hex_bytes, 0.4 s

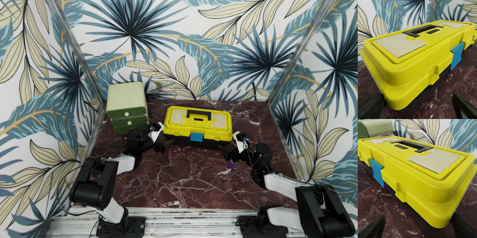R 251 762 443, -57 28 77, 81 0 59, 89. L -57 755 483, 76 25 61, 63 0 -78, 89. Camera 904, 1 79 61, 100 -1 0

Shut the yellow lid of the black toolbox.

7EC82E7F47D37F48040087F77CE7EF82F7F27FC007
